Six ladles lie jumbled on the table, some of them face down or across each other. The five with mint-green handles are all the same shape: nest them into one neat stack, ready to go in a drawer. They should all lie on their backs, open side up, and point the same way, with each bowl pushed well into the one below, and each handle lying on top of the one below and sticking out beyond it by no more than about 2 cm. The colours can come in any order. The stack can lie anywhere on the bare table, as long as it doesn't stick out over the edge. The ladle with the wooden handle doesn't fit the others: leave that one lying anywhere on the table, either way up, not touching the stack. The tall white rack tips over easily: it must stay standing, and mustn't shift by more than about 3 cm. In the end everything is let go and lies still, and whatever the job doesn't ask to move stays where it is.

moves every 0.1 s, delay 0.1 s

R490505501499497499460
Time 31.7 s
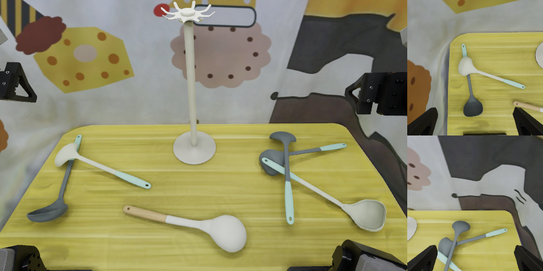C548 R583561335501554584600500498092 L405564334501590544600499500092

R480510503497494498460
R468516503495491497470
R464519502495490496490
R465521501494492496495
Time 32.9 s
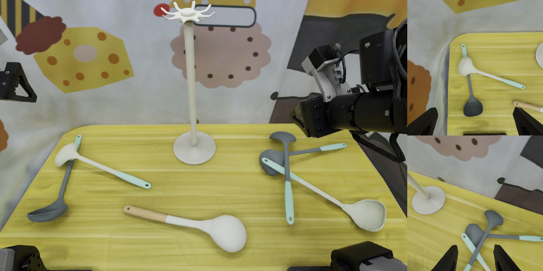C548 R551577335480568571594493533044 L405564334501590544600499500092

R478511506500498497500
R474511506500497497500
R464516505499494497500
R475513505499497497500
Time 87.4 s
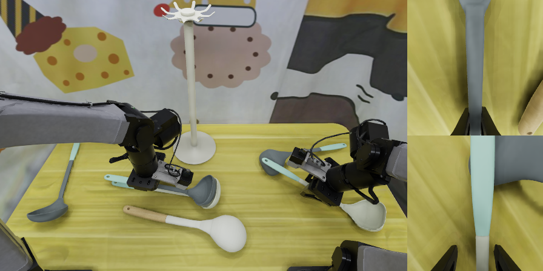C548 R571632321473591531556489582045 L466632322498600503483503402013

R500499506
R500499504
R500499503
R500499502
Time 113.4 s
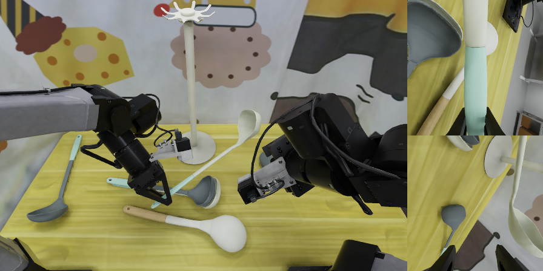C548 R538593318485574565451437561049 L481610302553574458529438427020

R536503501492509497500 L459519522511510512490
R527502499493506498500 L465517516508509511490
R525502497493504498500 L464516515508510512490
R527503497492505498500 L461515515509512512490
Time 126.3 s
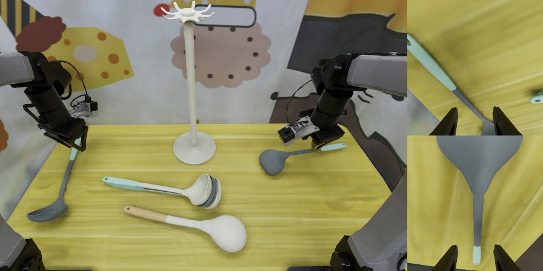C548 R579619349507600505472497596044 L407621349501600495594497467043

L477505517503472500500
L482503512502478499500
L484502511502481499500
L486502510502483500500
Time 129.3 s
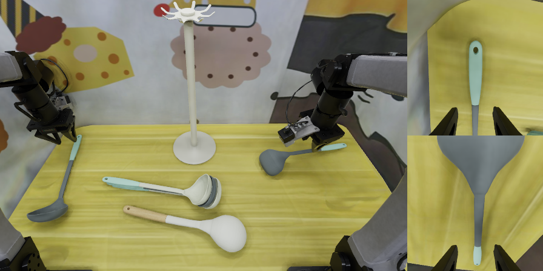C548 R579619349507600505473497596044 L394625358502600500599498517043

L502524495
L502523494
L502520495
L502518495
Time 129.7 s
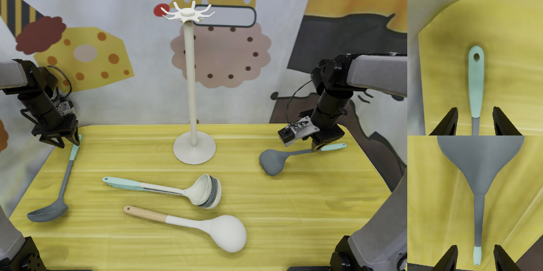C548 R579619349507600505473497596044 L394630358502600500599498517043

L502518495
L502516494
L503515494
L503515493
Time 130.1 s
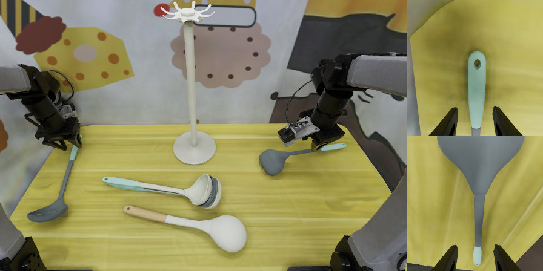C548 R579619349507600505473497596044 L394633358502600501598498517043

L503516493
L503514492497501499500
L503511492497501499500
L503508492
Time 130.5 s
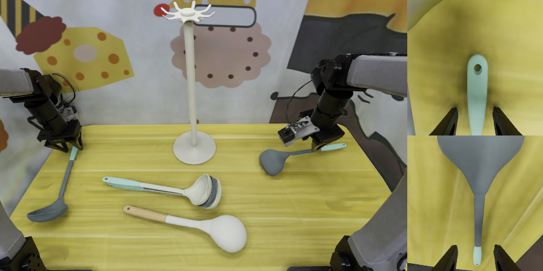C548 R579619349507600505473497596044 L394636358502600500598498517043

L503506492
L503506492
L503506492
L503506492
L503506492
L503506492
L503506492498501499460
L503506492498501499460
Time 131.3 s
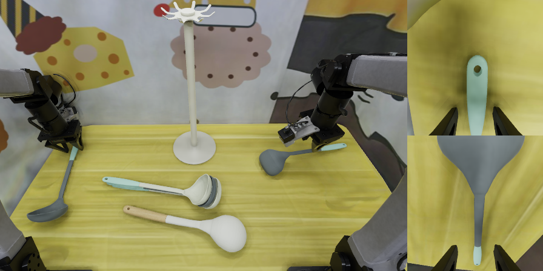C548 R579619349507600505473497596044 L394636359502600501598498517033

L504506492498501499478
L503506492497501499481
L503506492497501499481
L503506492497501499481
L503505492
L503506492
L503503492
L503501492
L503493492
L503484492
L504470492
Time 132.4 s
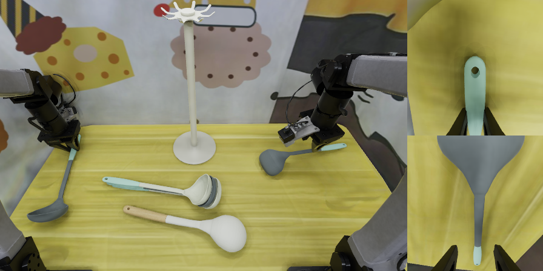C548 R579619349507600505473497596044 L394636358502600500598498517019

L504457492498500499490
L509454489498495500490
L515455483498490500490
L523461477498483500490
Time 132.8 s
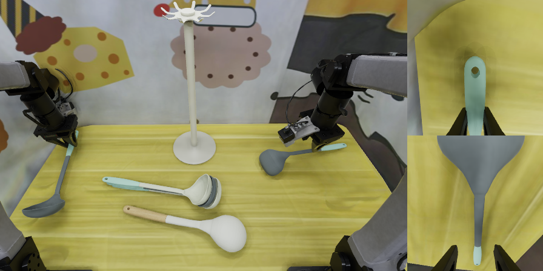C548 R579619349507600505473497596044 L394630358503600499598498520019

L529468475499478501490
L535475471498475501490
L536482468497473500490
L533484469497472501490
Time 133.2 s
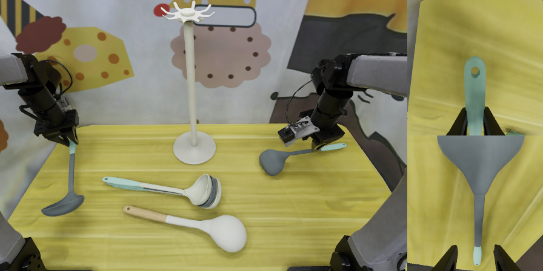C548 R579619349507600505473497596044 L402624354502600499592498539019

L531484469498471501490
L530483470499470501490
L530483470499470502490
L529484471500470502490
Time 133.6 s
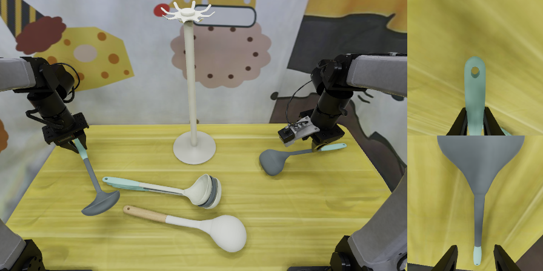C548 R579619349507600505473497596044 L411622346502600498579500562019

L529486471499470502490
L528487470499470502490
L527487470500469502490
L526487468499469502490
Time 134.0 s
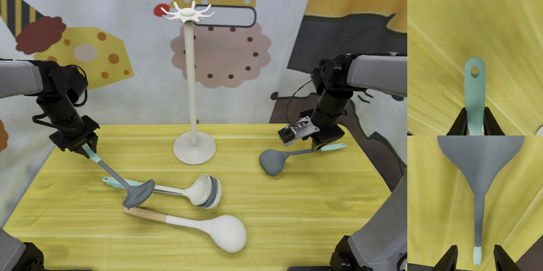C548 R579619349507600505473497596044 L421620340502600498559501581019

L525487468500469502490
L524489469500470502490
L522492469499472502490
L514493476499479502490
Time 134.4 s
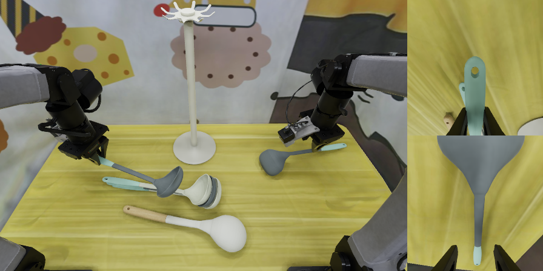C548 R579619349507600505473497596044 L430618333502600499535500593019

L509500481499484502490
L506505484499489502490
L506507485500492502490
L507505490502495501490
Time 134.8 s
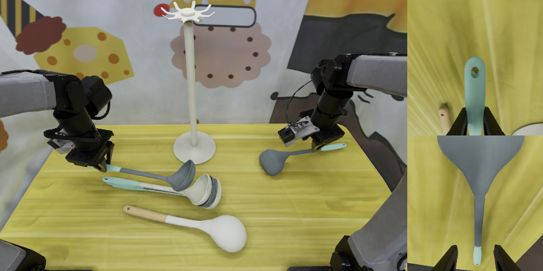C548 R579619349507600505473497596044 L434620328502600496520504598019

L505501494503497501490
L503500496503498501490
L503501496
L502503495
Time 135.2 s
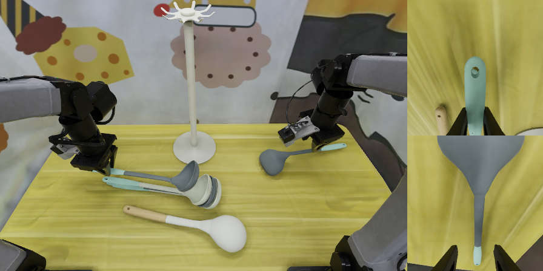C548 R579619349507600505473497596044 L435622328502600496516503599019

L503505494
L503504494
L502502495
L501500495
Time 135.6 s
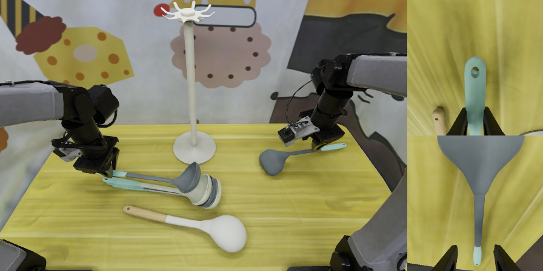C548 R579619349507600505473497596044 L436624327502600497515503599019

L500499495
L499499494
L499499493
L499499493
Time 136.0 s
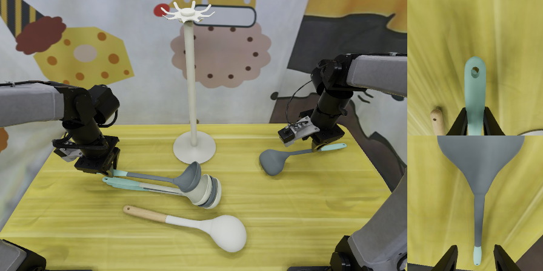C548 R579619349507600505473497596044 L436624328502600498515502599019

L499499493
L499499494
L499499494
L499498495
L499497496
L499497496
L499497496
L499497496
L499497496
L498497497
